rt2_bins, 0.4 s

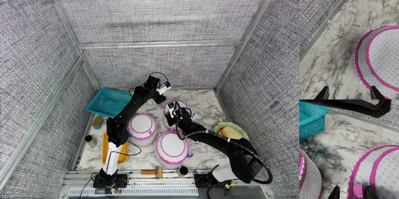R 377 -61 172, 77 44 -47, 50 -86 1, 30. L 481 -27 238, 45 -55 -70, -84 -52 -14, 52. Camera -104 47 903, 64 2 -77, 0 -100 -2

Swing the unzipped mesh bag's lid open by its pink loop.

0 129 127 125 127 129 130 213 128 128 129 128 128 128 108
